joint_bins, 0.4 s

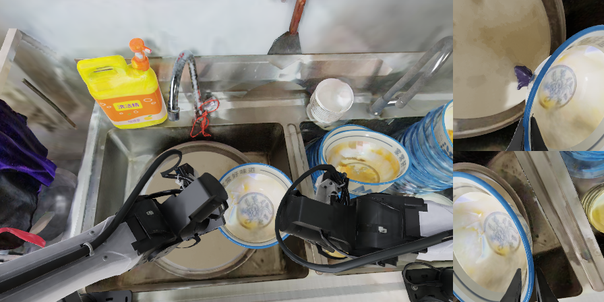R joints 72 103 73 -49 13 101, 149 -60 276, 26 11 -96, -47 -85 -23, 13. L joints -57 85 44 -21 2 -74, 177 117 247, 23 -41 -88, 22 -86 46, 5. Camera 64 119 846, 41 -6 -91, -6 -100 4

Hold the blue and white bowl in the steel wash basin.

128 129 129 127 128 128 89 129 129 128 126 129 128 0
